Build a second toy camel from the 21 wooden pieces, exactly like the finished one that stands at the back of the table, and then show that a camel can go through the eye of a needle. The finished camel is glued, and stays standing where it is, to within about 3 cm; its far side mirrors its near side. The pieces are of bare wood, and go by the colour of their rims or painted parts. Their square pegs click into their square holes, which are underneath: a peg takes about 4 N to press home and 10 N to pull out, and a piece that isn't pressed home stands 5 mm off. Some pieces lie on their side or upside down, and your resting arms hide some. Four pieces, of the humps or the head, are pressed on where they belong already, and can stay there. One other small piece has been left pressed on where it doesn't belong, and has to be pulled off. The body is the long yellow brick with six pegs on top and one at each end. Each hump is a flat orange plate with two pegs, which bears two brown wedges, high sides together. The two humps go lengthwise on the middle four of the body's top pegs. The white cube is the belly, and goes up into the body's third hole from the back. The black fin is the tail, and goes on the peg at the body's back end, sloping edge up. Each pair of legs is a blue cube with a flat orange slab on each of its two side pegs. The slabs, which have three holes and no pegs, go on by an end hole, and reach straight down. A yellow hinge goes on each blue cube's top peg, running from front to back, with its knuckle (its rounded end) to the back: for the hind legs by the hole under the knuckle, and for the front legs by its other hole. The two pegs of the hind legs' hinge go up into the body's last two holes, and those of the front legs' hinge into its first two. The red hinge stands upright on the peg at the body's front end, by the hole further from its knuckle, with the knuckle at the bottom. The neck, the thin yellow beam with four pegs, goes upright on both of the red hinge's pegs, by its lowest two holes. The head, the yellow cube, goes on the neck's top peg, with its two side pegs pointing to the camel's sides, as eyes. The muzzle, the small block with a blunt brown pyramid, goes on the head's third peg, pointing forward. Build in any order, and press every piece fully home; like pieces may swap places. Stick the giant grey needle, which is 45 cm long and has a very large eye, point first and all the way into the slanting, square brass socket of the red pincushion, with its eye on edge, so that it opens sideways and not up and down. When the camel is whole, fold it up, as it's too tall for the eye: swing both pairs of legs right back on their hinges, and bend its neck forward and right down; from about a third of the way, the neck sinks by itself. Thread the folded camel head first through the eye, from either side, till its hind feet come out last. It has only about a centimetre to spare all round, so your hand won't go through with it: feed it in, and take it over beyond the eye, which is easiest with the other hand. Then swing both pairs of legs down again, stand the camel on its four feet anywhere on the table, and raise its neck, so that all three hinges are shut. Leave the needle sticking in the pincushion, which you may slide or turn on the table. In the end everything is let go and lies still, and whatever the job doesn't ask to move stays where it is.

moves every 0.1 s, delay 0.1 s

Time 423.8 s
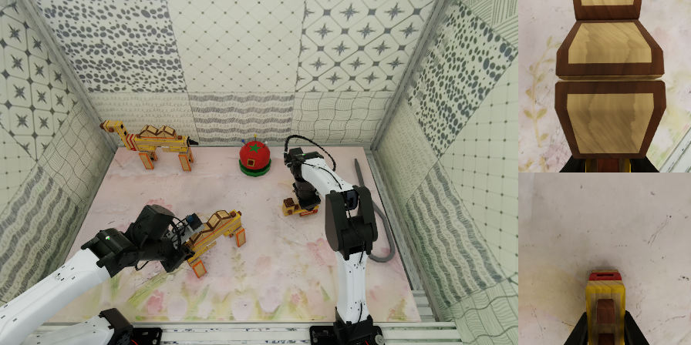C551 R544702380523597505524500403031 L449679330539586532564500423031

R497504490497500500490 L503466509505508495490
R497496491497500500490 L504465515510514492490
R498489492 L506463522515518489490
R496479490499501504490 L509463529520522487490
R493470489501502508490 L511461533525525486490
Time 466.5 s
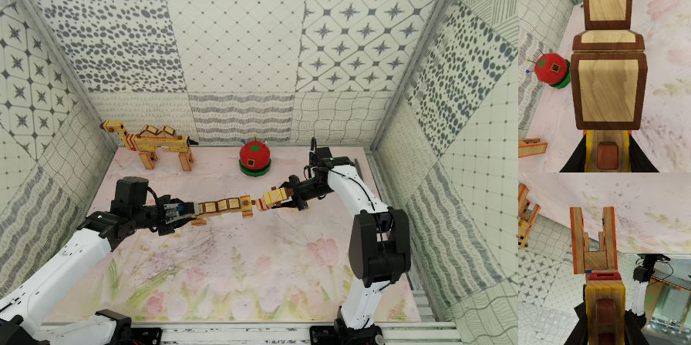C551 R507666361409542495524540411031 L452665353568559543517544412031

R488489494502500512490 L513476502508506491490
R487484492502498511490 L515480499507507492490
R486480491503497510490 L516483497506508493490
R485479490503496510490 L516485496505509493490
R484479487502495510490 L518483495506510492490
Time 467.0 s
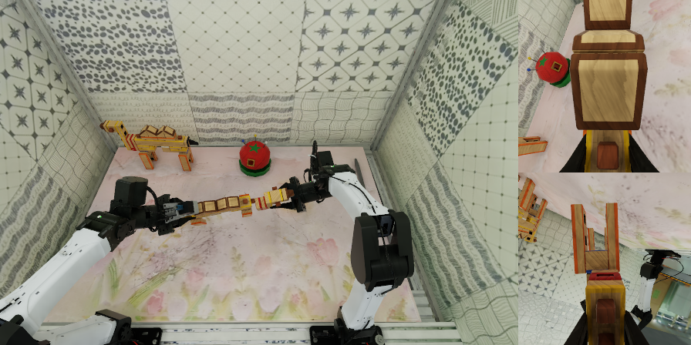C551 R506666362407537498519541411031 L451665353568559544519544412031

R482480486502494510490 L521481493506511492490
R481480484502493510490 L523480492507513491490
R479480482502493510490 L525478491508514490490
R479481481502492510490 L525478491508514490490
R479481481502492510490 L525478491508514490490
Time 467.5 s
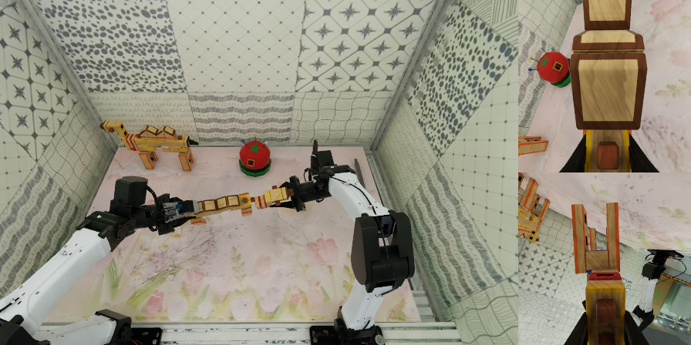C551 R506666363407537499518542411031 L451665354568559545520544412031

R479481481502492510490 L525478491508514490490
R480481481502492510490 L525478491508514490490
R480481481501492510490 L525478491507514490490
R480481480501492510490 L525478491507514490490
R480481480501492510490 L525478491507514490490
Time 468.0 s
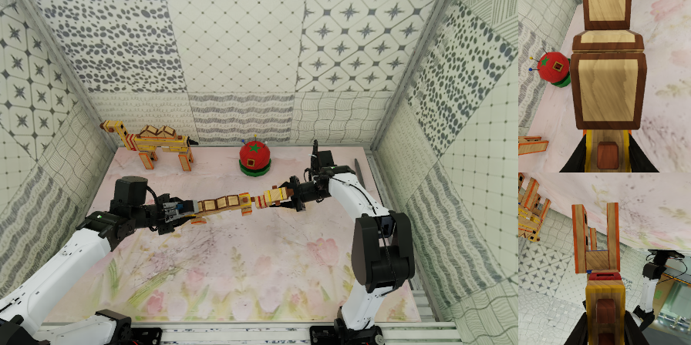C551 R506666363407536499517542411031 L451665354568559545520544413031

R480481480501492510490 L525478490507514490490
R480481480501492510490 L525478490507514490490
R486486486501494507490 L518483493506511493490
R492492493501497504490 L512489496504507495490
R498495496500498502490 L508493498502504497490
R503497499501499501490 L505496499501503498490
R507498502 L502499500500501499490
R508499502501500501490 L501500500
R507496500502505501490
R507492497503508501490
R507490496503510501490
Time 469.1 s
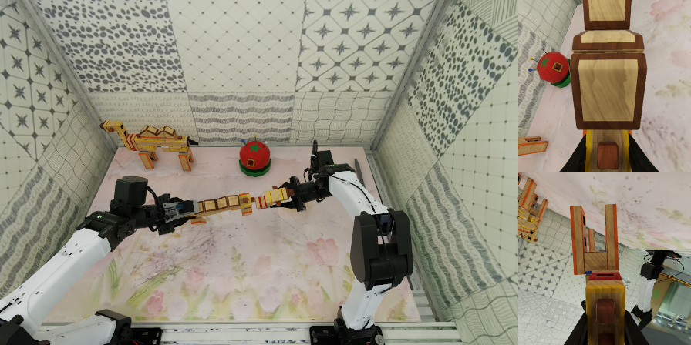C551 R507667362407537499518541410031 L451665354568559545520544412031

R507484499505512501490
R507483502506513501490
R506488503505511501490
R506488505505510501490
R505489505505510500490
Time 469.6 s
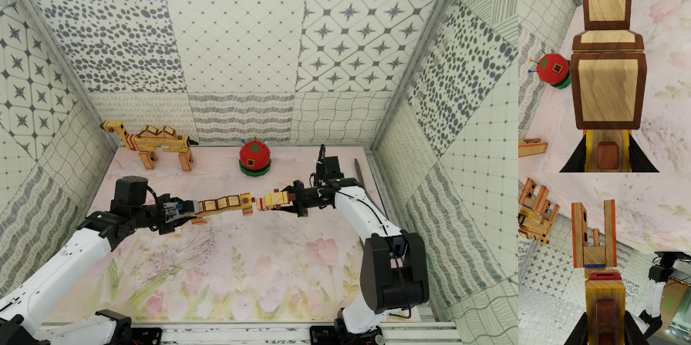C551 R508664359408537509508543410030 L452665353569558544519544412031

R505491504504508500490
R504491503504506501490
R503492504504504501490
R503495503504503501490
R503495501504503501490
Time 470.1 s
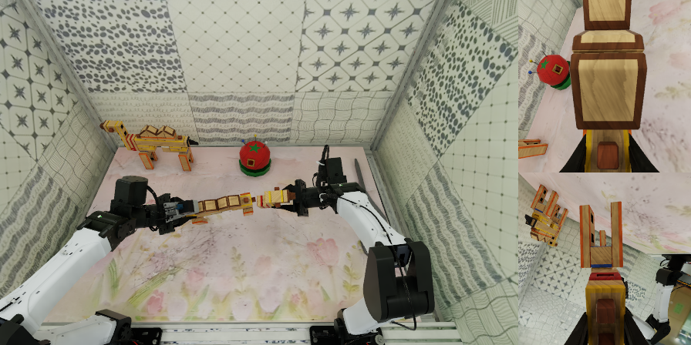C551 R508663360409538514504543410030 L452664353569558544519544412031

R503495501504502501490
R503495501504502501490
R503493501504502501490
R503493501504502501490
R503493501504502501490
R503493501504502501490
R503493501504502501490
